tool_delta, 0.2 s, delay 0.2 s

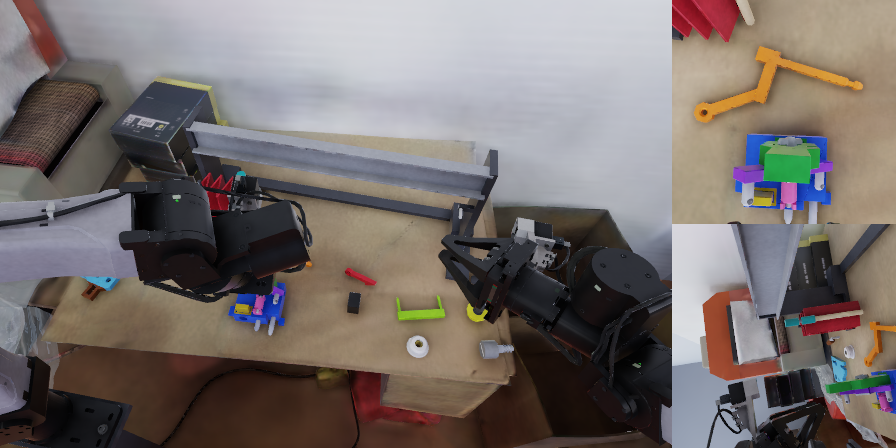R 151 461 288, -73 14 67, 4 99 -16, 25. L -126 521 298, 0 87 49, 100 4 -8, 37. Camera 673, 0 81 58, 100 0 0

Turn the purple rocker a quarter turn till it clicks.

R500500500500500500501 L488492518521507484463
